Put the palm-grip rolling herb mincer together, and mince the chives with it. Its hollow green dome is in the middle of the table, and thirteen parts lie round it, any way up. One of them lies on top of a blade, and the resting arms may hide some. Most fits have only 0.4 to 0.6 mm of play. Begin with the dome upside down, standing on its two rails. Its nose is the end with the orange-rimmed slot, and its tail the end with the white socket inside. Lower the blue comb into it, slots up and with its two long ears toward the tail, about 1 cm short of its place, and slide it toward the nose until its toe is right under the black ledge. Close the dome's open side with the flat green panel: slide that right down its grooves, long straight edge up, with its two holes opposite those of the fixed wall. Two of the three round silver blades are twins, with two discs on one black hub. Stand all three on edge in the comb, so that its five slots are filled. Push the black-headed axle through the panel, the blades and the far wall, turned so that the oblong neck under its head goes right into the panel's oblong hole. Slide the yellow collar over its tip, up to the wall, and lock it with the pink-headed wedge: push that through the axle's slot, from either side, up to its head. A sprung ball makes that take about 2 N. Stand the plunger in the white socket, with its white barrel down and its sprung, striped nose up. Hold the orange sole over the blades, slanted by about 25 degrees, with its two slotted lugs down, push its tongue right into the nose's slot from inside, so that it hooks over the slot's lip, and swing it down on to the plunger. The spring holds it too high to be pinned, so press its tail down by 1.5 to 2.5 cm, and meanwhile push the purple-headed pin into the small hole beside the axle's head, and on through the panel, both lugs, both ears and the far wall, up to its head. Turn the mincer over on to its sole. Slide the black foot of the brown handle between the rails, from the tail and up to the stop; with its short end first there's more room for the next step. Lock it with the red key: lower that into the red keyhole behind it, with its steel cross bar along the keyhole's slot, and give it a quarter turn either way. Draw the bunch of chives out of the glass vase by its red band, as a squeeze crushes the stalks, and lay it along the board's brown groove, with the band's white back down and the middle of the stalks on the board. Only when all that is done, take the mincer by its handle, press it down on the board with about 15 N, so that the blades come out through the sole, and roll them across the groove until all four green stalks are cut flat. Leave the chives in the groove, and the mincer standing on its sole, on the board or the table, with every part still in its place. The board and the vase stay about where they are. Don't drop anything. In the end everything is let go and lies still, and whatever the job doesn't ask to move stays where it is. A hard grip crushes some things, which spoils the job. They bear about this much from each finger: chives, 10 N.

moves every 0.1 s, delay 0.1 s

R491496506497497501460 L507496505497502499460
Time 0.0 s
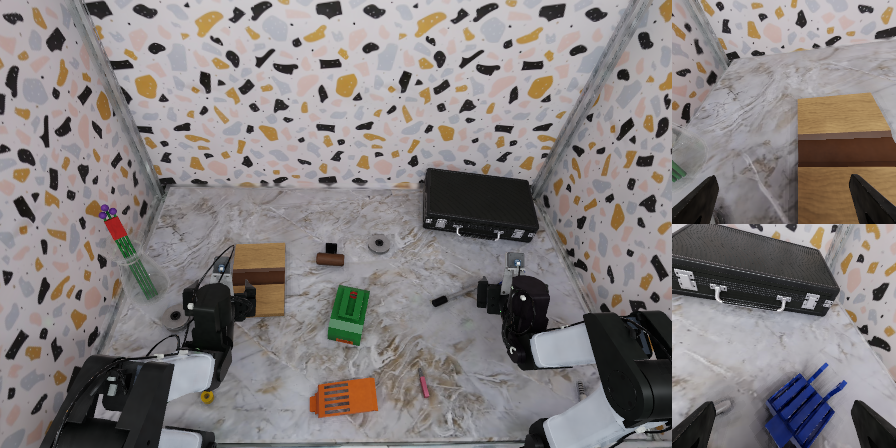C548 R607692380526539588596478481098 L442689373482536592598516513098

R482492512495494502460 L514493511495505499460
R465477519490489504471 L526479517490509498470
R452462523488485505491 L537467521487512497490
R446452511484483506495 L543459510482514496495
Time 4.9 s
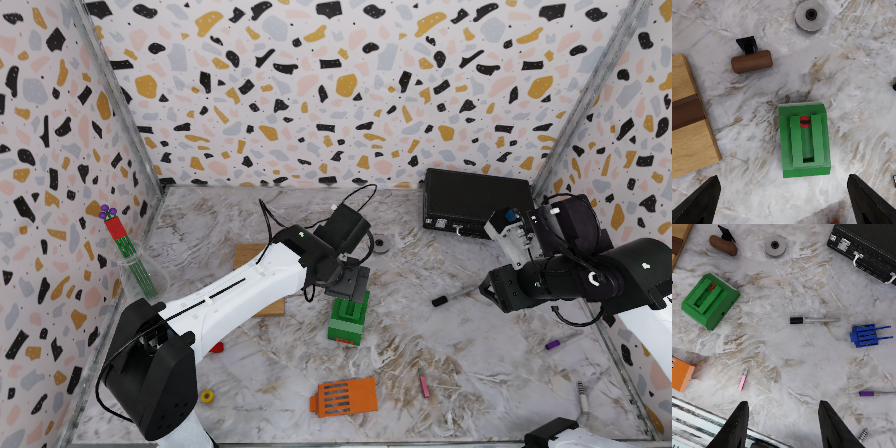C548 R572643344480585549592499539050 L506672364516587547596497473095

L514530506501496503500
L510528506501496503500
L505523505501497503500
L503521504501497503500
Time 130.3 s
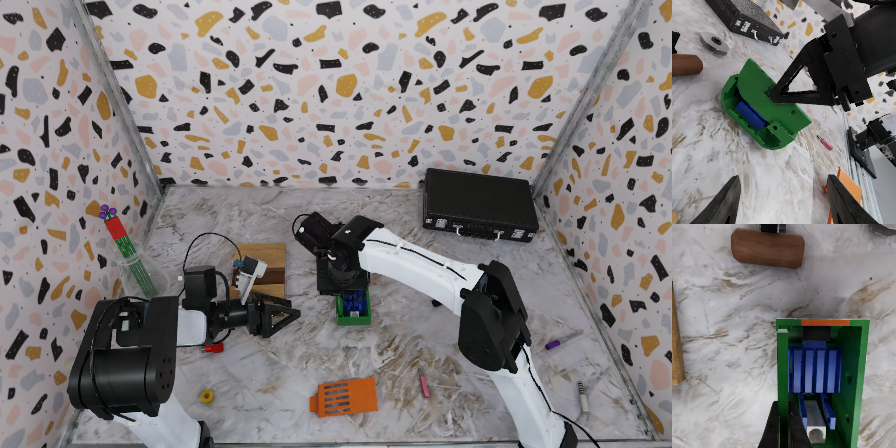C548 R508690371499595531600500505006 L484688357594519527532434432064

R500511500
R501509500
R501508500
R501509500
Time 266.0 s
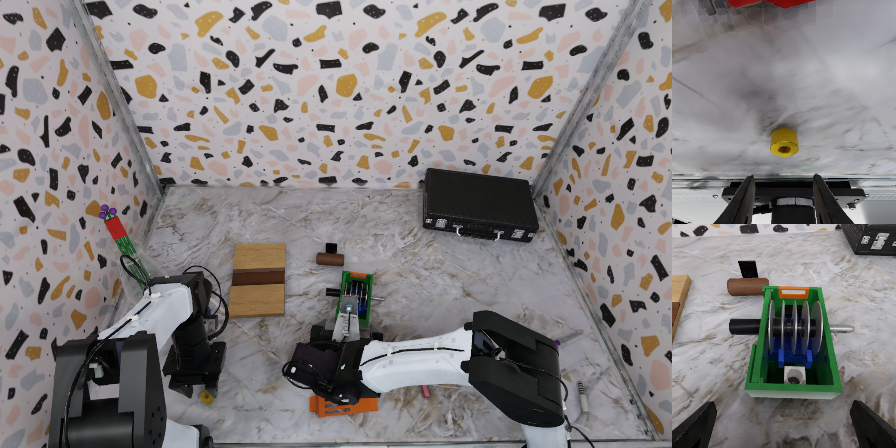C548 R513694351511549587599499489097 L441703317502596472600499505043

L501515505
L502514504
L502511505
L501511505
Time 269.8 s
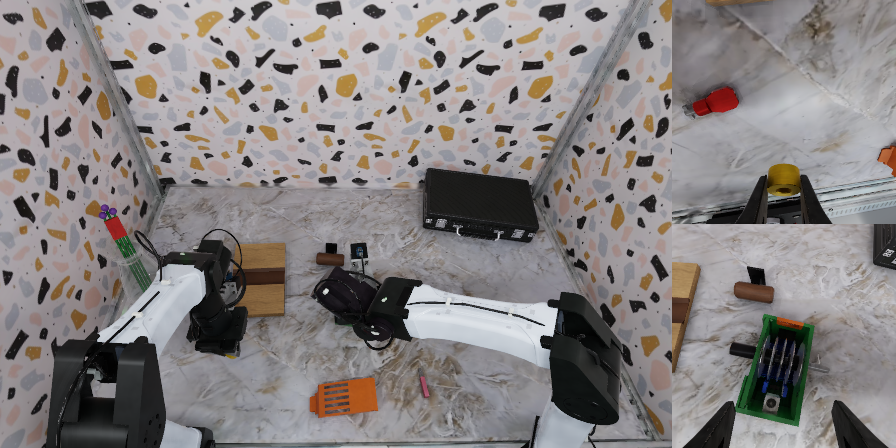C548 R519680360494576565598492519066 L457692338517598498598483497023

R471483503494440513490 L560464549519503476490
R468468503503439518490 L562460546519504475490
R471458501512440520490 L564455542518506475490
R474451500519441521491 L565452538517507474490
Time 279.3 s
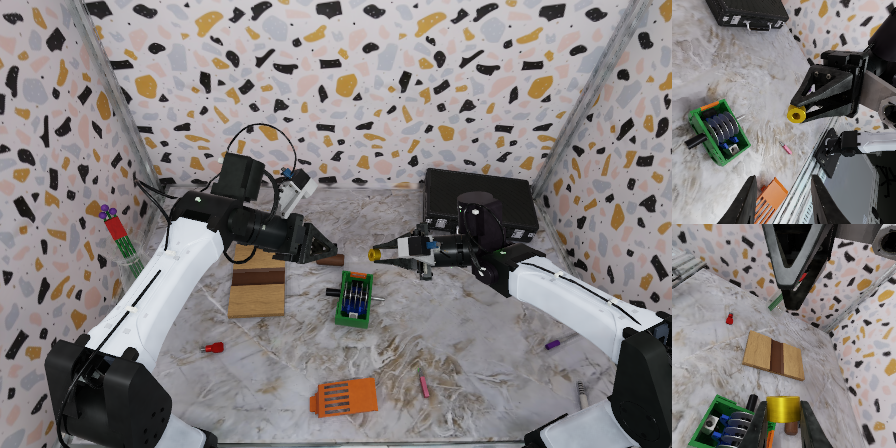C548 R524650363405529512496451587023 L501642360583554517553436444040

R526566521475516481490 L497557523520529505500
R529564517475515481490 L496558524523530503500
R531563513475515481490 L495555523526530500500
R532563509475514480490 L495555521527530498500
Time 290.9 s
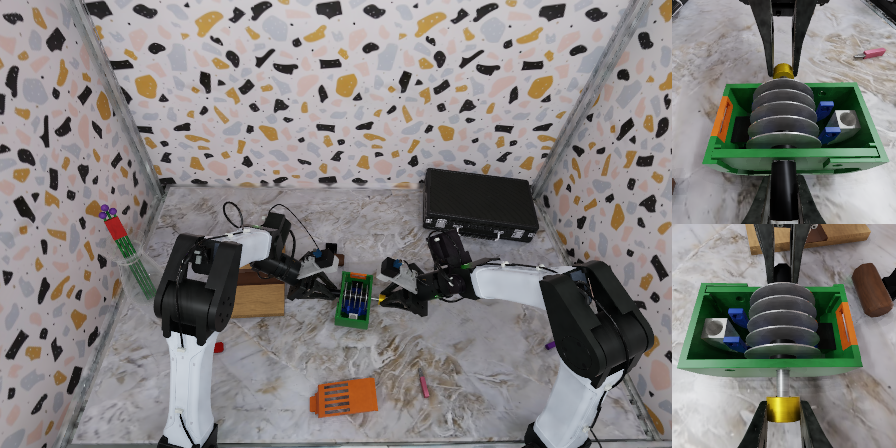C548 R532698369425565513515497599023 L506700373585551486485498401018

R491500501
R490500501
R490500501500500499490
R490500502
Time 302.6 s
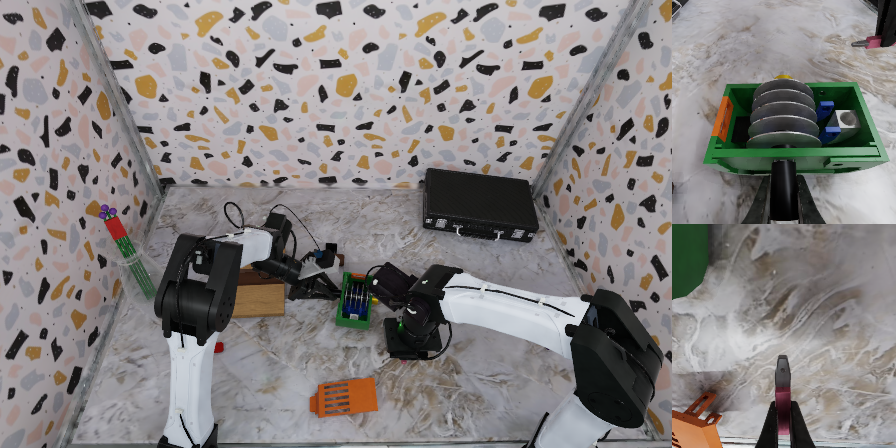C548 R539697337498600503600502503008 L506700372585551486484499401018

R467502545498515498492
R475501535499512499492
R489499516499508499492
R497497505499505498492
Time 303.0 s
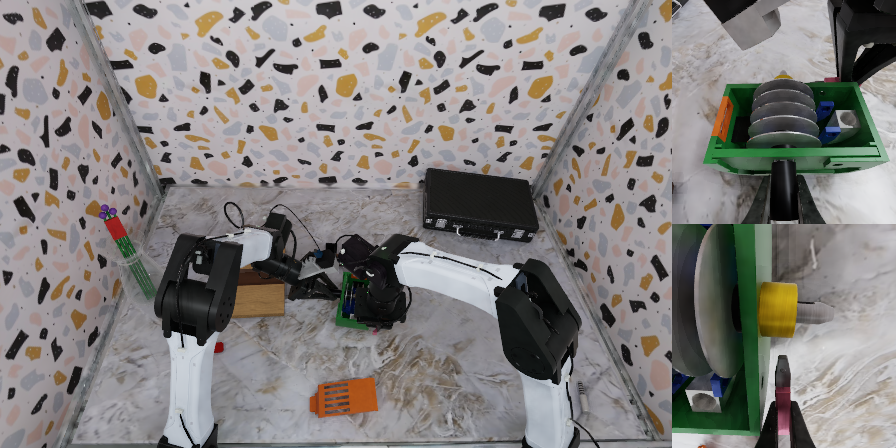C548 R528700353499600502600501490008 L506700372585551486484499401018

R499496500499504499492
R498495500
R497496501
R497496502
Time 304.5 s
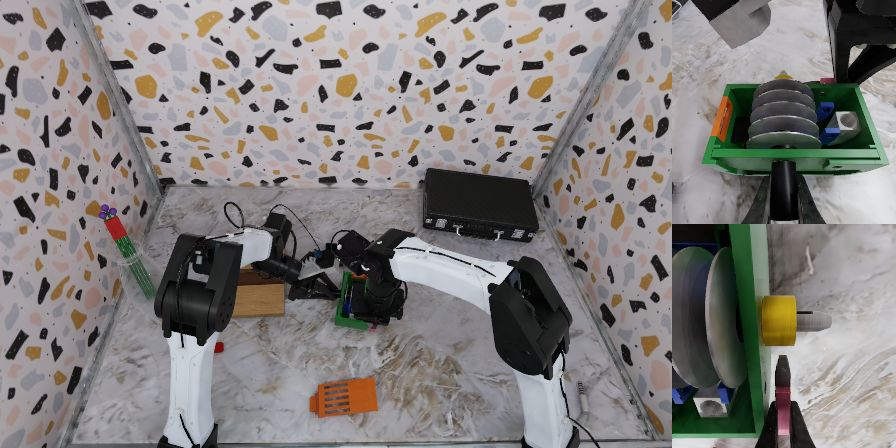C548 R527699354501600500599499485008 L506700372585551486484499401018

R502502508
R502501505
R501500502
R501499502
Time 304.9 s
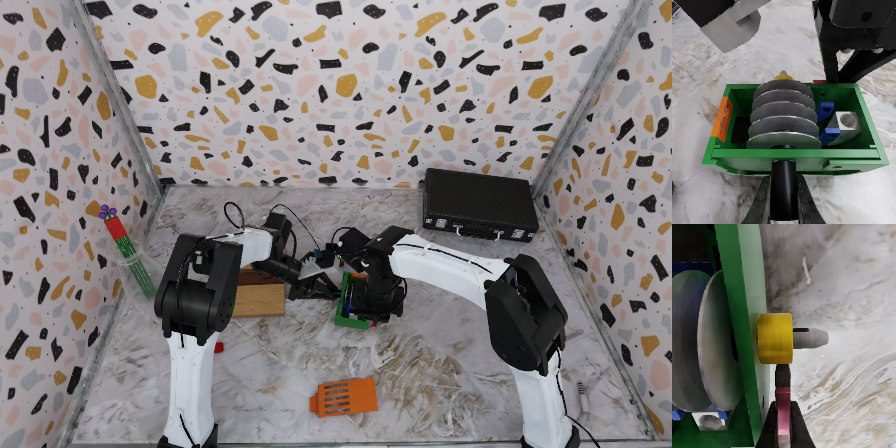C548 R528700355501600499599499484008 L506700373585551486484499401018

R501499502
R501499502
R501499502
hold
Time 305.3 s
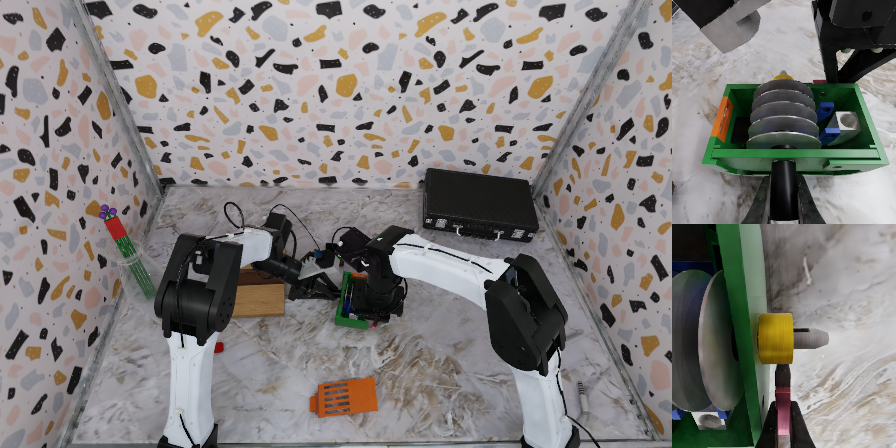C548 R528700355501600499599499485008 L506700373585551486484499401018

hold
hold
hold
hold
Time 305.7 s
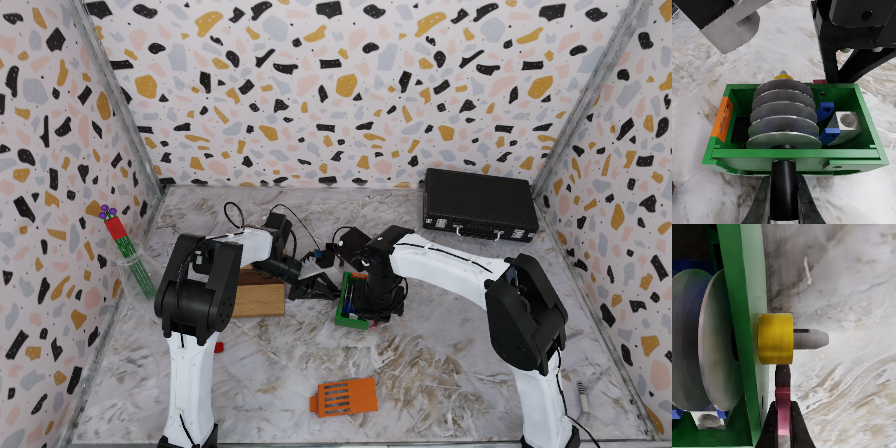C548 R528700355501600499599499485008 L506700373585551486484499401018

hold
R503499500
R505499499502500500492
R506499499
R506499500
R506497502
R504496502
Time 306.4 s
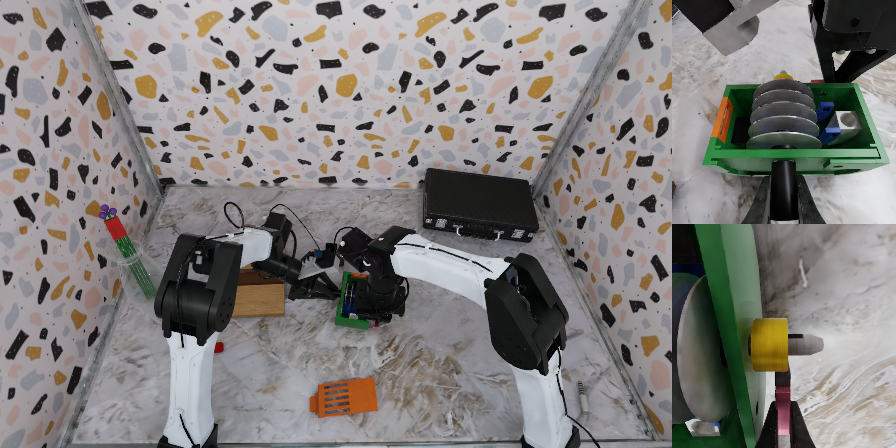C548 R529700356501600499599499485008 L506700373585551486484499401018

R504496501
R504496501
R504496501
R503496501
R503496501
R503496501
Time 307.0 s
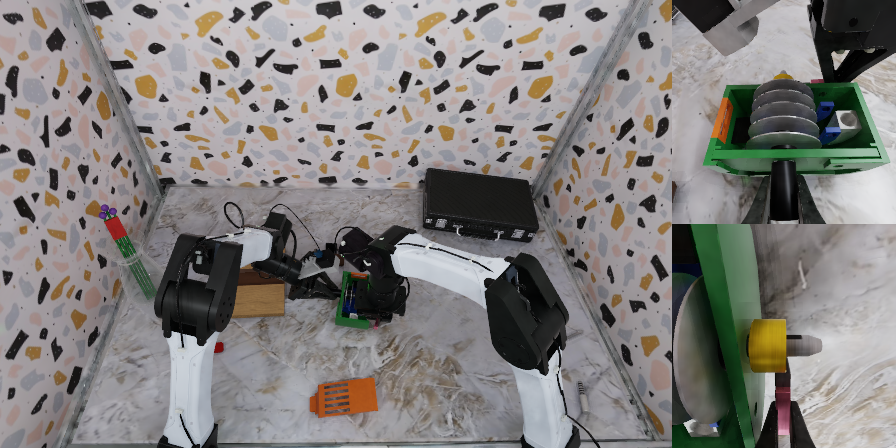C548 R529700356501600499599499486008 L506700373585551486484499401018

R502496501
R501496501
R500497502
R500498502
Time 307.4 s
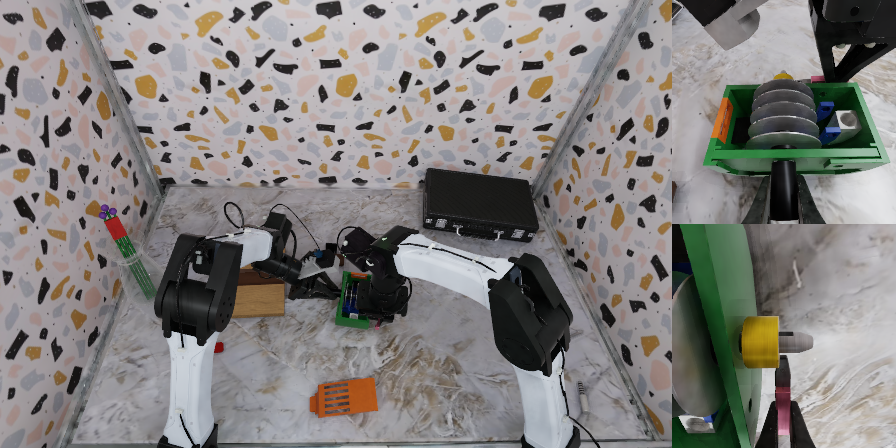C548 R530700356501600500599499485008 L506700373585551486484499401018

hold
R498501496
R498502496
R499502496
R499501497
R499501497
R499501497
R500501497
R500501498
R500501498
R500501498
R500501498
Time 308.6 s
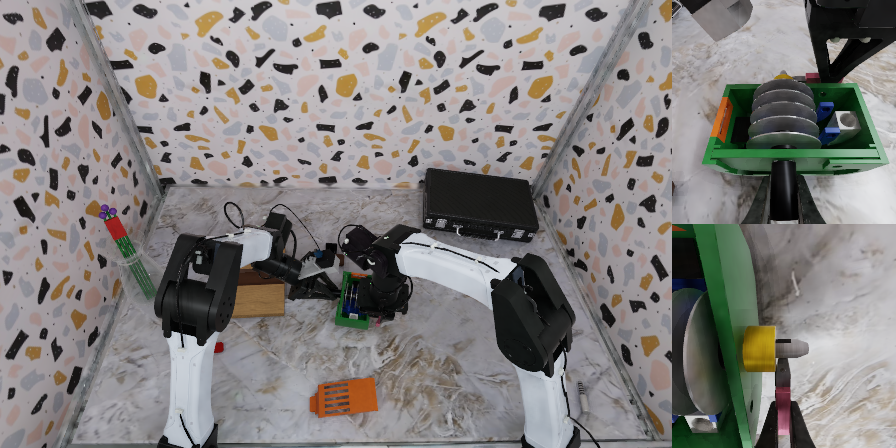C548 R530699357501600501599500485008 L506700373585551486484499401018

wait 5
R499501497
R498501494500499501492
R498502493
R498501496
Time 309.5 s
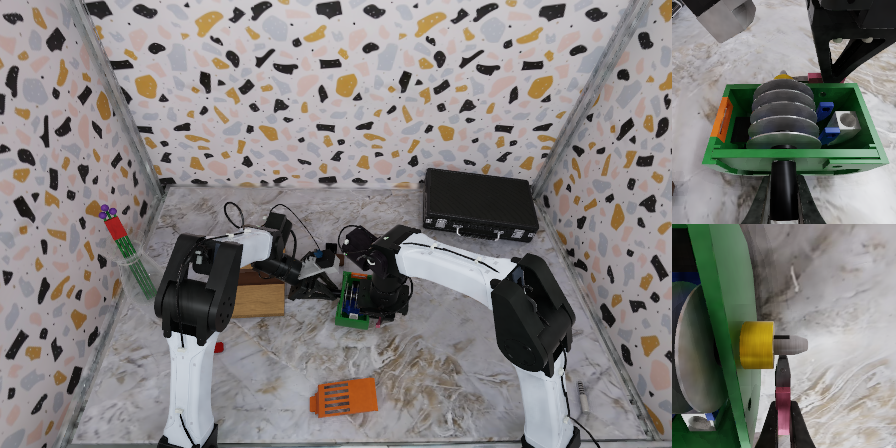C548 R531700355501600499599499485008 L506700373585551486484499401018

R498498503
R497496505
R497496505
R496496504
R496496504
R496496504
R496496504
R497496504
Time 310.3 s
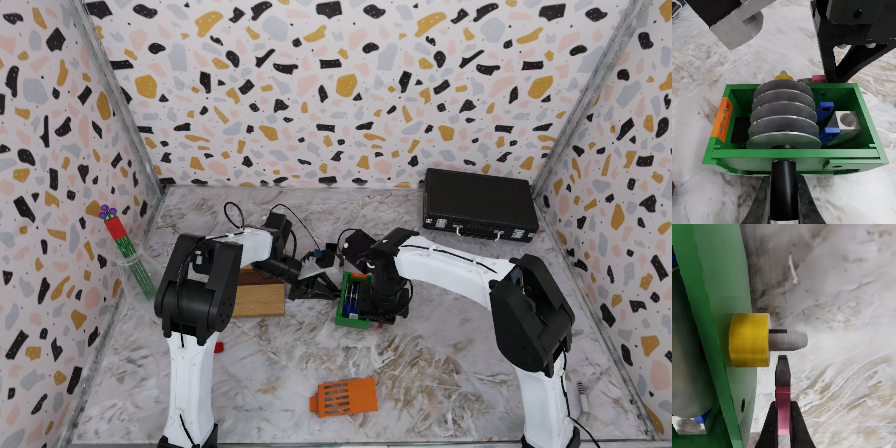C548 R530700355501600499599499486008 L506700373585551486484499401018

R497496503
R498496502
R498496502
R499497501
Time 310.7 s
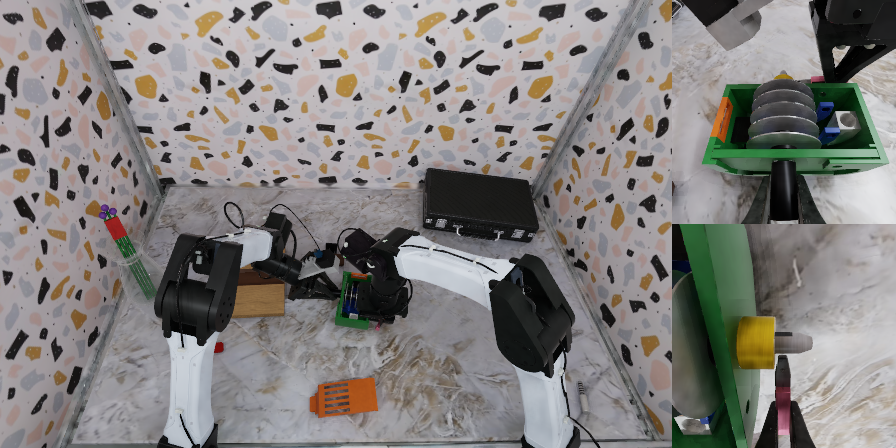C548 R530700355500600500599500486008 L506700373585551486484499401018

R499498501
hold
hold
hold
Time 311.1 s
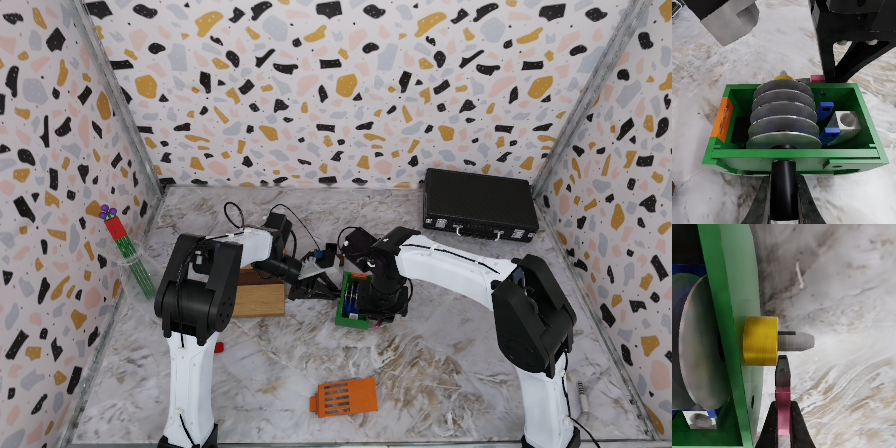C548 R530699356500600501599500486008 L506700373585551486484499401018

hold
R501500502
R502500505
R502500506
R503500507
R502501506
R502502504
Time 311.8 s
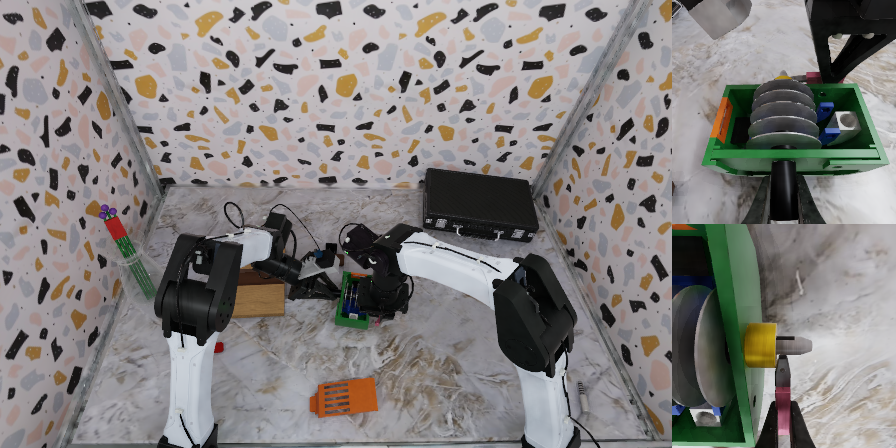C548 R530698357499600501599501486008 L506700373585551486484499401018

R502503502
R502504502
R501504501
R501503501
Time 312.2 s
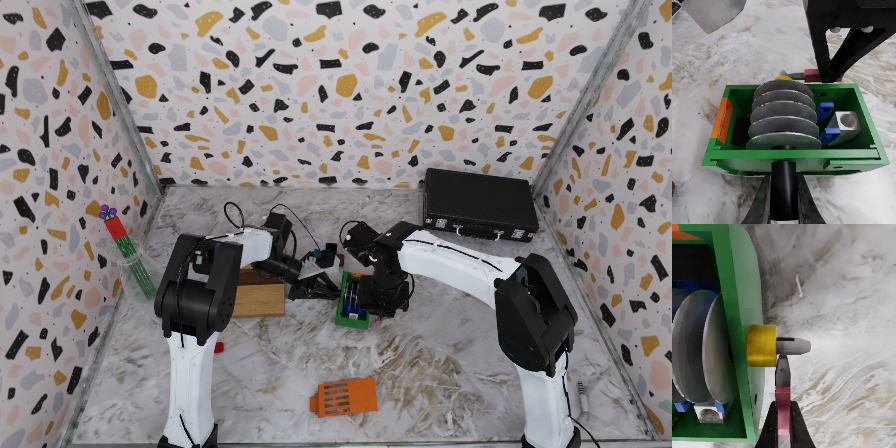C548 R530697358499600502599502486008 L506700373585551486484499401018

R502504501
R502505501
R502505501
R502505501
R501505501
R501505501
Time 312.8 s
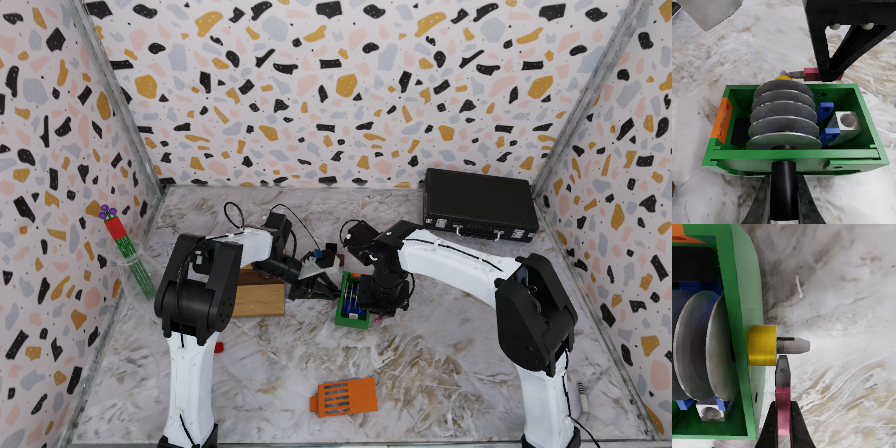C548 R530697358499600502599502486008 L506700373585551486484499401018

R501505500
R501506499
R501506499
R501504499
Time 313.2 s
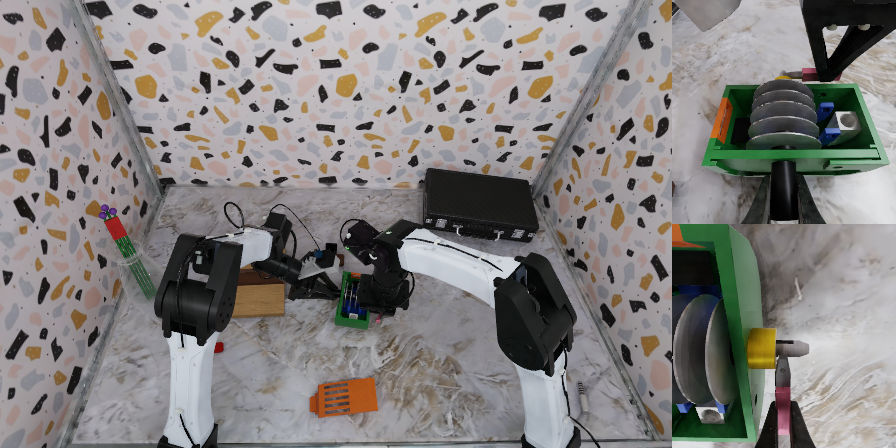C548 R530697358499600501599501486008 L506700373585551486484499401018

R501503499
R501503499
R501502499
R501503499
R501503499
R501502499
R501502499
R501502499
R501502499
R501502499
R499502496
R499501493
R498500490
R499500489
R499500486
R499500484
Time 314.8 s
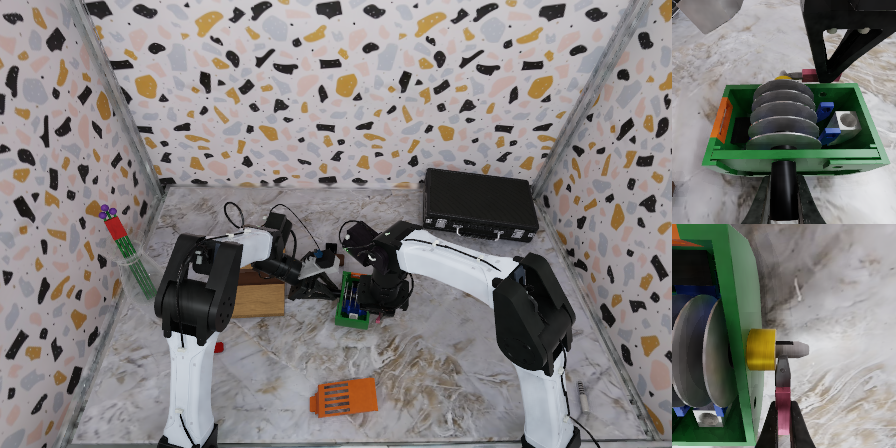C548 R530698358500600502599500486008 L506700373585551486484499401018

R499500484
R499500484
R499499486497501501492
R499494492
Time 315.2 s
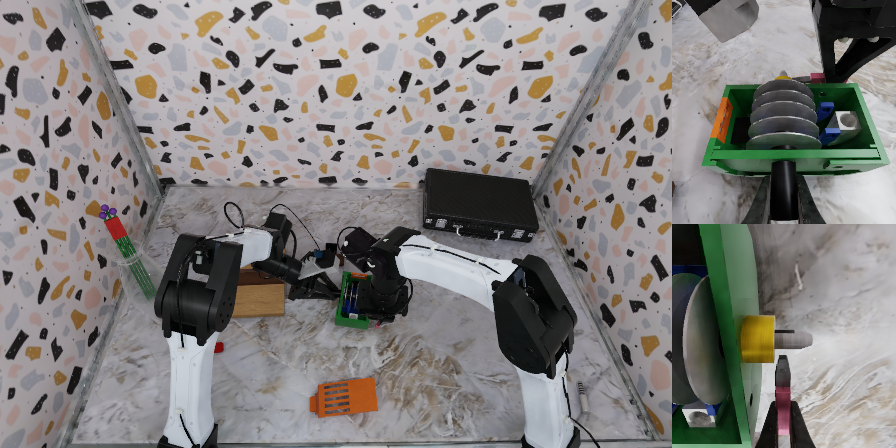C548 R530699355500600501599500487008 L506700373585551486484499401018

R499493495
R499492496
R499492497
R499491498
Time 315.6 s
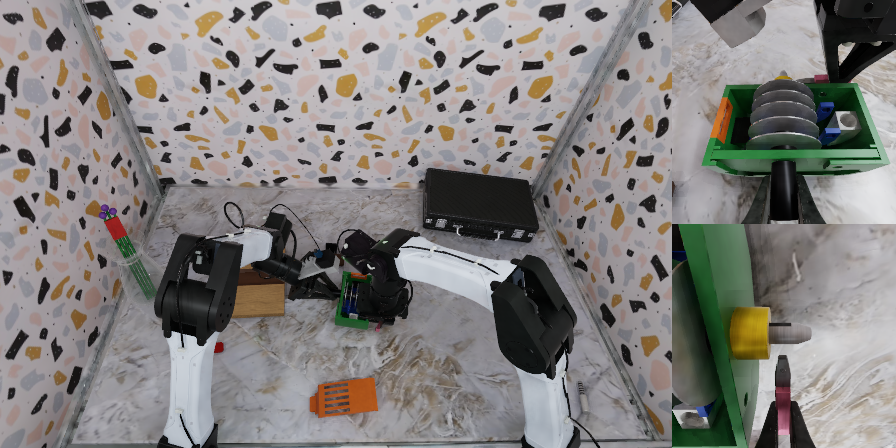C548 R530700354500600500599500486008 L506700373585551486484499401018

R499491499
R499492500
R500494500
R500498500
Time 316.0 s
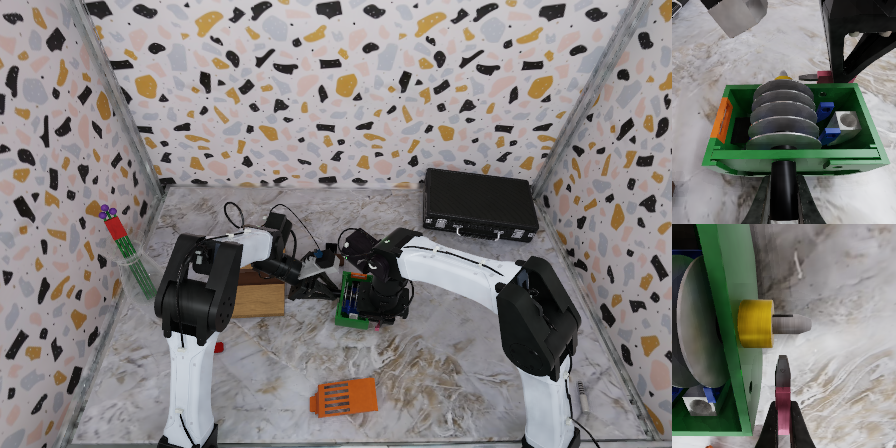C548 R529698354499600501599501485008 L506700373585551486484499401018

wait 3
R500502502500499499492
R501504504501498498492
R501506506502498498492
R501508507502497498492
R501508507502497498492
R501508507502498498492
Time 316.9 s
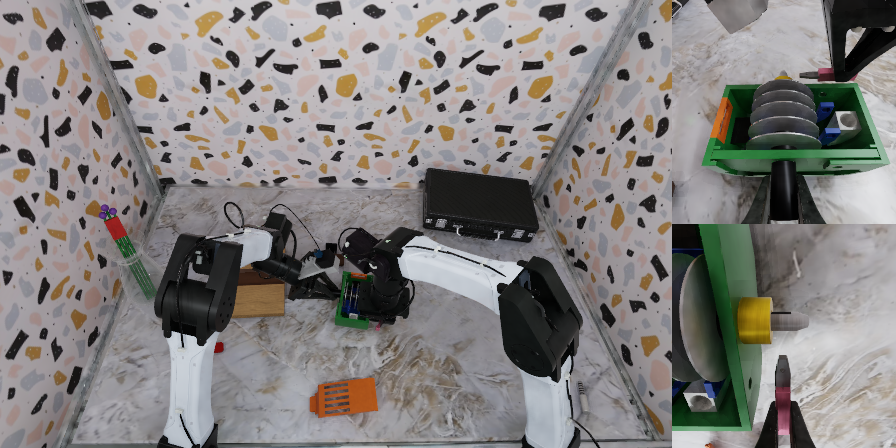C548 R530698354499600501599501486008 L506700373585551486484499401018

R501508507502498498492
R501508506502498498492
R501508506502498498492
R501508506501498498492
R501508505
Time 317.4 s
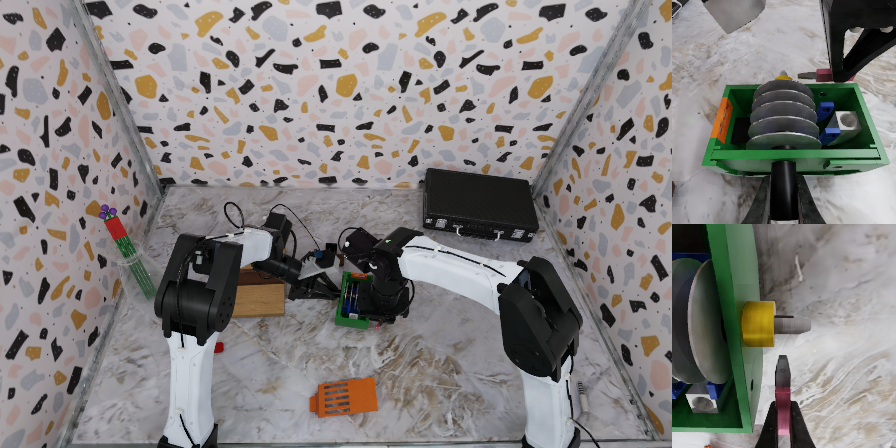C548 R530698355499600502599501487008 L506700373585551486484499401018

R501507503
R501505502
R500501502
R500499502
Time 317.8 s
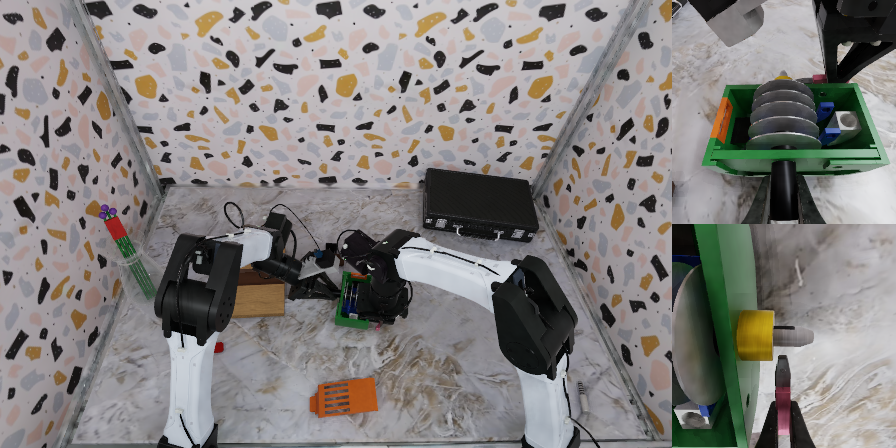C548 R530700355501600502599499488008 L506700373585551486484499401018

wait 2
R498499498501502500492
R497499496502503500492
R499499500502503500492
R501499503
R502499503
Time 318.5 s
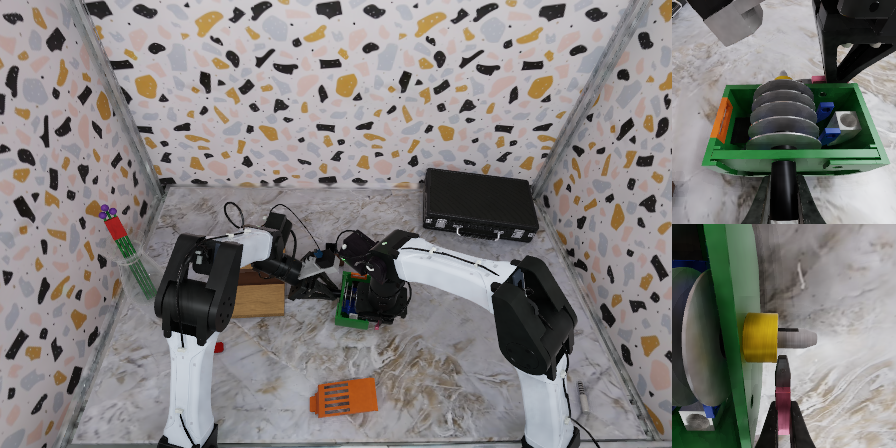C548 R529700355501600503599499488008 L506700373585551486484499401018

R502499501
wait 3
R501499502
R501499504
R502498506
R502498507
R502498507
R502498504
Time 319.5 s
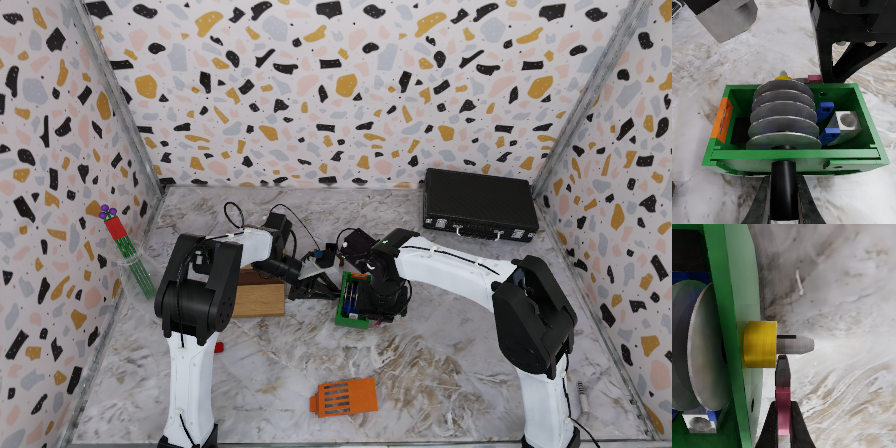C548 R530699357501600504599500487008 L506700373585551486484499401018

R501498502
R501497502
R501497502
R501496502
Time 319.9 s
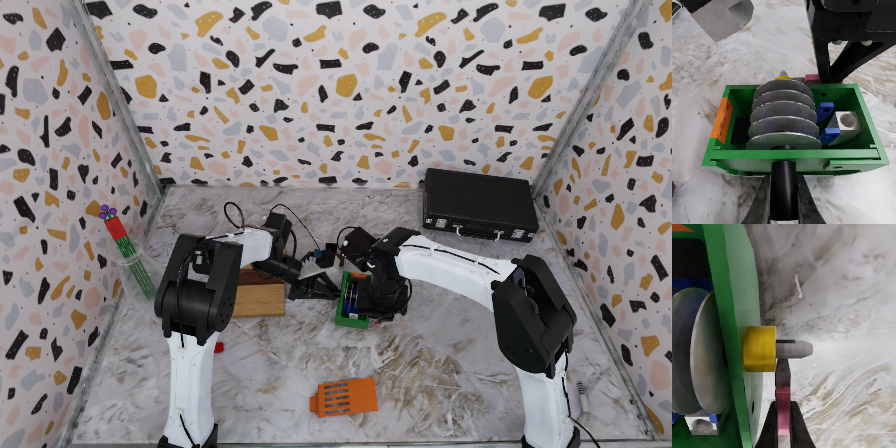C548 R530699357501600504599500486008 L506700373585551486484499401018

R501497502
R501497502
R501497502
R501497502
R501497502
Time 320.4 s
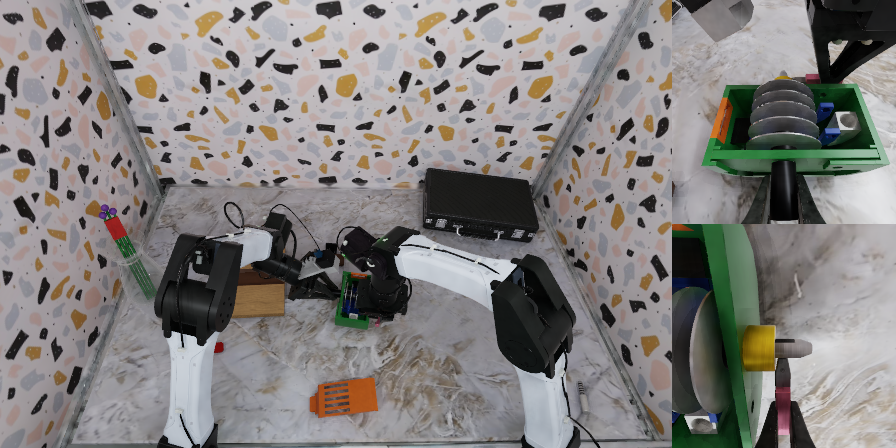C548 R530699357501600504599499486008 L506700373585551486484499401018

R500497502
R500499502
hold
hold
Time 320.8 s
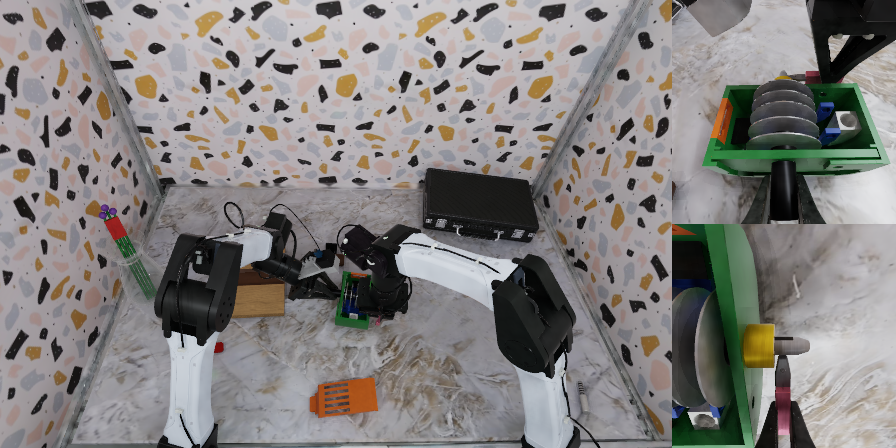C548 R530698357502600504599499486008 L506700373585551486484499401018

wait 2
R500502502
R500503502
R500503502
R500504502
R500505502
R500505502
R501506502
R501506502
R501506502
R501506502
R501506502
R501506502
R501506502
R501505502
R501505501
R501505501
R501505501
R501505501
R501505501
R501505501
R501506502
R501506502
R501507502
R501508502
R501508502
R501509503
R501510503
R501510503
R501510503
R501510503
R501510503
R501510503
R501510503
R501510503
R501510503
R501510503
R501510503
R501510503
R501510503
R501510503
R501510503
R501510503
R501511503
R500510503
R499509503
R500509503
R501508503
R502509503
R503510503
R502511503
R501511502
R501511502500501500492
R500510503
R500510503
R501507503
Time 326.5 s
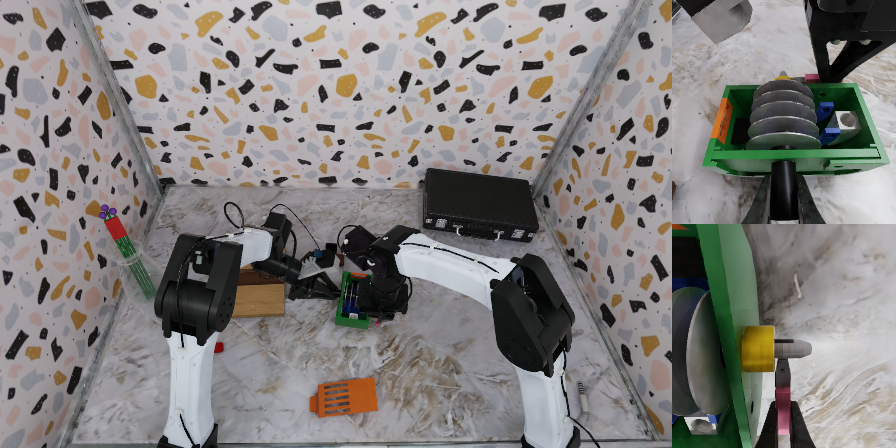C548 R530700357501600502599499487008 L506700373585551486484499401018

R501504503
R501504503
R501504503
R501504503
R501504503
R501504503
R501504503
R501504503
R501504503
R501504503
R501504503
R501505503
R501505504
R500505504
R499504504
R501503504
R502502504
R502503504
R503504504
R502505504
R501506503
R501505503
R501504504
R501504504
R501504503
R501504503
R501504504
R501504504
R501504504
R501504503
R501504504
R501504504
R501504504
R501504504
R501504503
R501504503
R500503500
R500502498
R499501495500500500492
R499501494
R499501491
R498500488
R498497489
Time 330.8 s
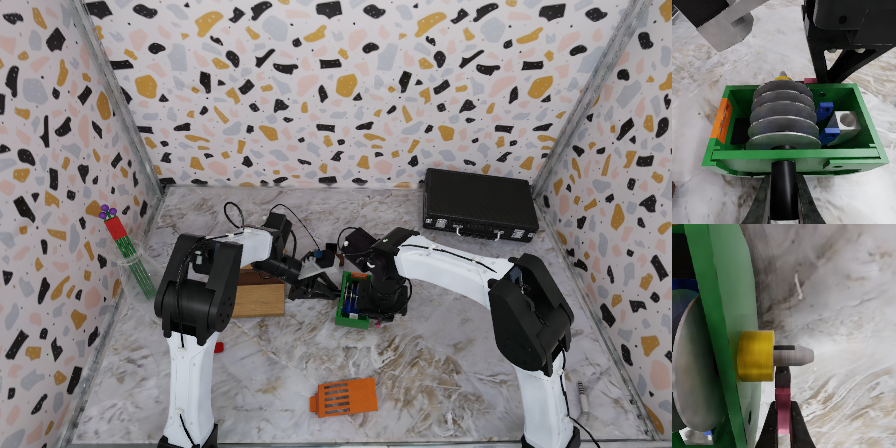C548 R530701357501600503599500486008 L506700372585551486484499401018

R497492489
R498491488 L501500503
R498491487 L501500503
R499491489 L500500503
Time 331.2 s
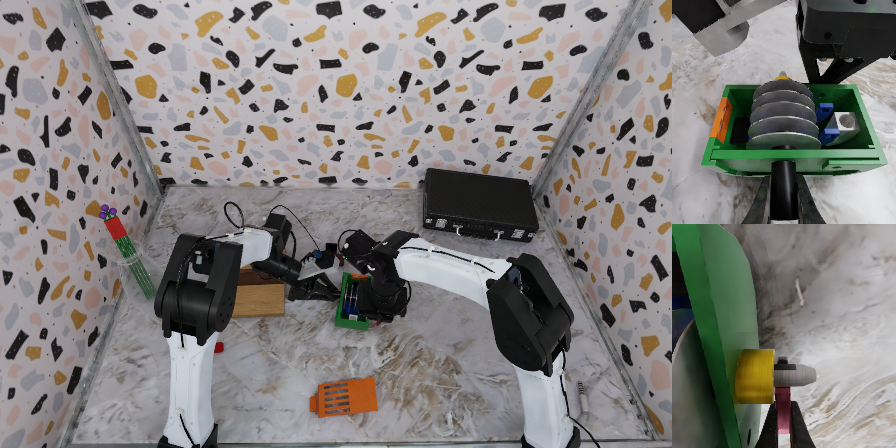C548 R530703358500600504599500485008 L506700372585551485484498401018

R500491490 L500500504
R501490493 L500500503
R501491496 L500500503
R500493497 L500500502
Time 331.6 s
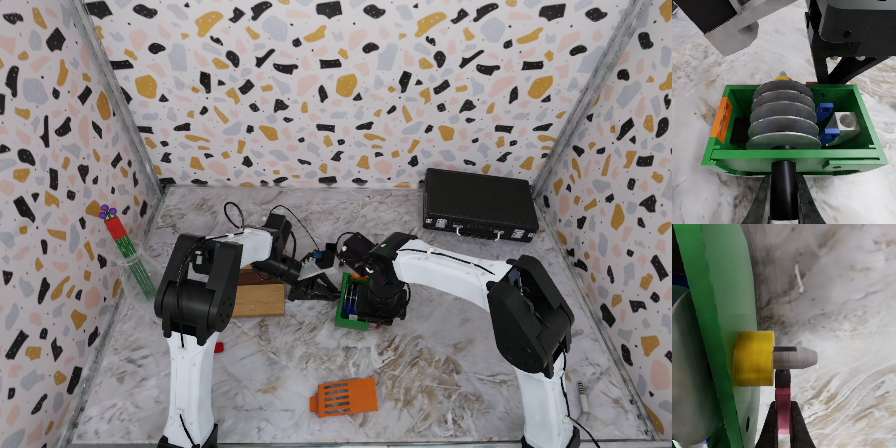C548 R530702356501600503599499486008 L506700372585550485484498401018

R499497498
hold
hold
hold
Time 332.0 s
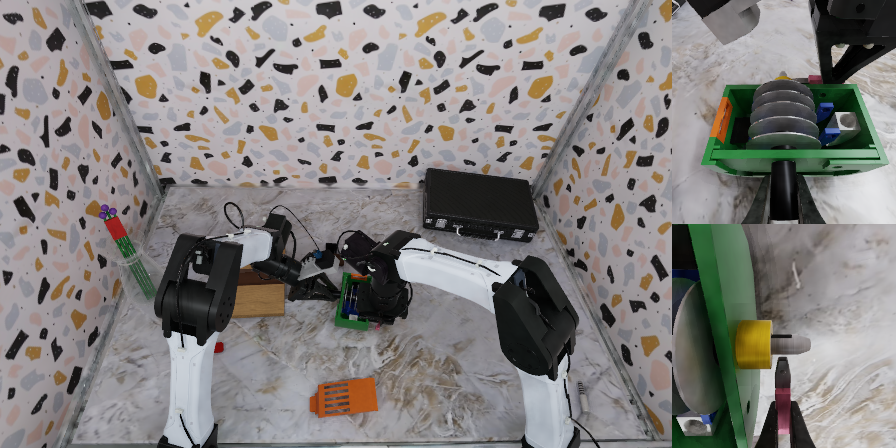C548 R530700355501600503599500486008 L506700372585550485484498401018

hold
hold
hold
R500499501496499501492
R501497502493499501492
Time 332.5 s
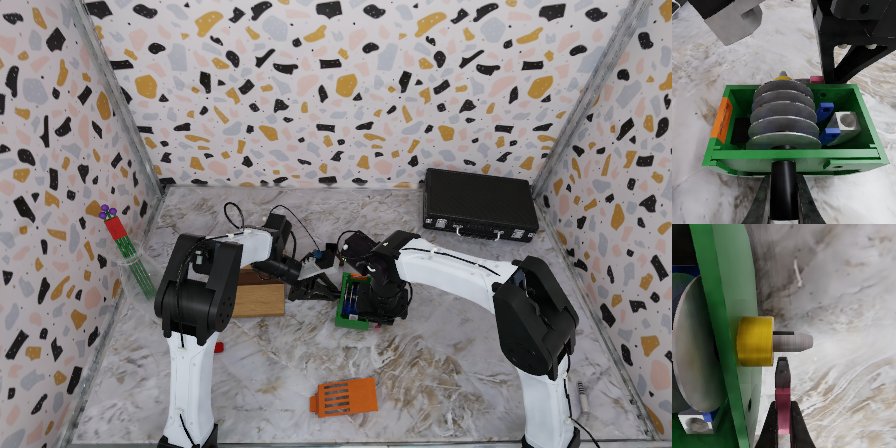C548 R530700355500600503599500486008 L506700372585550485484498401018

R501497503494499501492
R500500504496499500492
R502506502497499499492
R502507502497499498492
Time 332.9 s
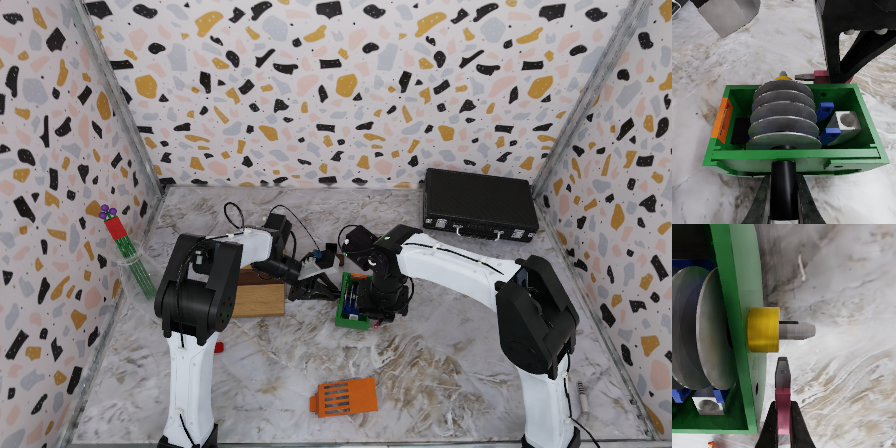C548 R529698354498600499599502486008 L506700372585550485484498401018

R501507503
R501507504
R501506504
R501502503
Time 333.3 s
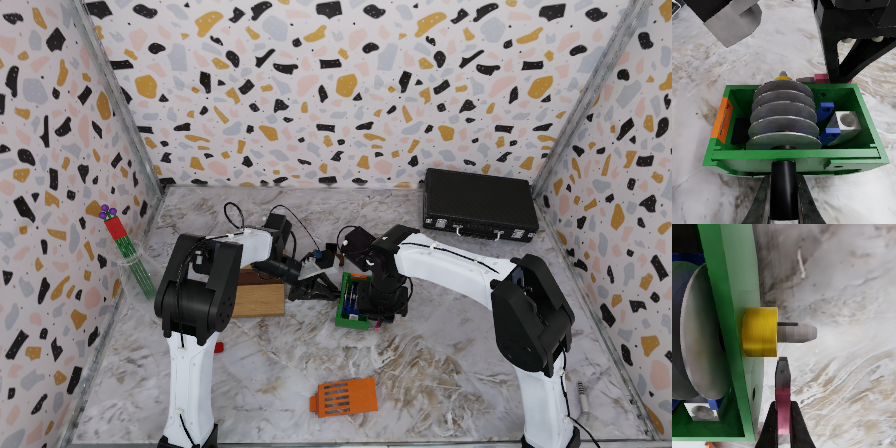C548 R529699354500600497599500487008 L506700372585550485484498401018

R500499502
R499499501
hold
hold
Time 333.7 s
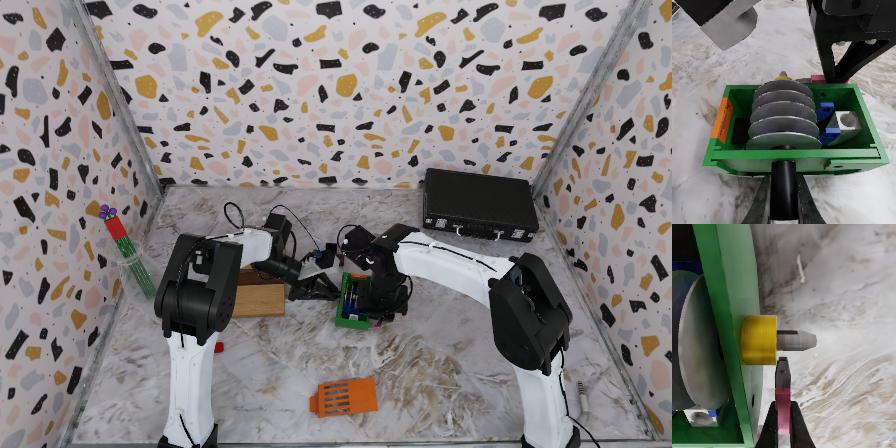C548 R530699355500600497599500487008 L506700372585550485484498401018

hold
R500501498
R501501496
R501501499
R502501502
R502501502
R502501502
R501501502
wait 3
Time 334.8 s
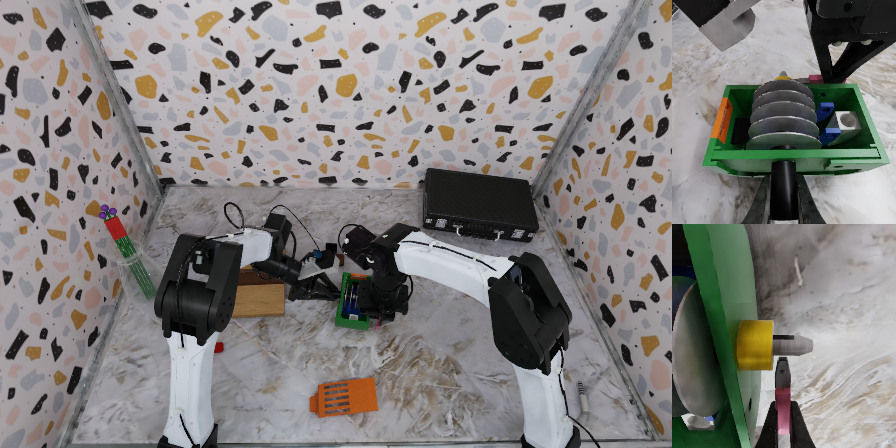C548 R530700355500600496599500487008 L506700372585550485484498401018

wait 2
R500500502
R501500504
R501499505
R501499505
R501499503
